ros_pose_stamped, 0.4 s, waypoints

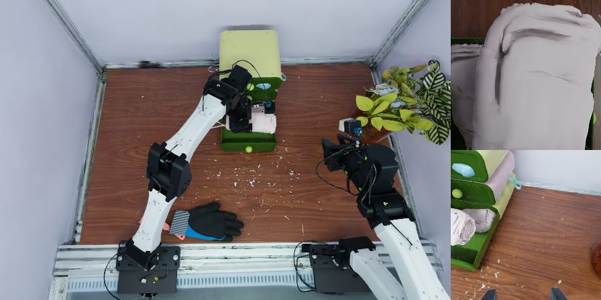R 311 -253 217, 86 18 -48, 21 -98 0, 41. L 423 -24 111, 5 -43 -90, -100 0 -6, 53. Camera 15 45 927, 35 1 -93, -1 -100 -2
right_pose: {position: {x: 0.3112, y: -0.2534, z: 0.2165}, orientation: {x: -0.855, y: -0.092, z: -0.508, w: 0.054}}
right_gripper: {position: 0.0414}
left_pose: {position: {x: 0.4233, y: -0.0240, z: 0.1112}, orientation: {x: 0.683, y: -0.695, z: 0.177, w: 0.135}}
left_gripper: {position: 0.0531}

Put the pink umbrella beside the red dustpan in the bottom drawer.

right_pose: {position: {x: 0.3112, y: -0.2533, z: 0.2163}, orientation: {x: -0.855, y: -0.092, z: -0.508, w: 0.054}}
right_gripper: {position: 0.0417}
left_pose: {position: {x: 0.4256, y: -0.0231, z: 0.0832}, orientation: {x: 0.685, y: -0.694, z: 0.177, w: 0.133}}
left_gripper: {position: 0.0180}
